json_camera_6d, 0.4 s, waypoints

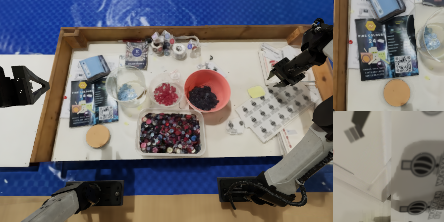R 462 -128 628, -2 27 96, 55 81 -22, 35. L -314 -52 313, 0 -19 98, 100 -5 -1, 94. Camera 606, 1 -28 -96
{"right": {"position": [0.462, -0.128, 0.628], "rotation": [0.835, -0.526, 0.164, 0.551, 0.806, -0.219], "gripper": 0.035}, "left": {"position": [-0.314, -0.052, 0.313], "rotation": [-0.051, -0.980, -0.190, 0.999, -0.051, -0.007], "gripper": 0.094}}

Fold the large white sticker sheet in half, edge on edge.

{"right": {"position": [0.461, -0.113, 0.663], "rotation": [0.836, -0.520, 0.175, 0.548, 0.803, -0.234], "gripper": 0.035}, "left": {"position": [-0.314, -0.052, 0.313], "rotation": [-0.051, -0.980, -0.190, 0.999, -0.051, -0.007], "gripper": 0.094}}
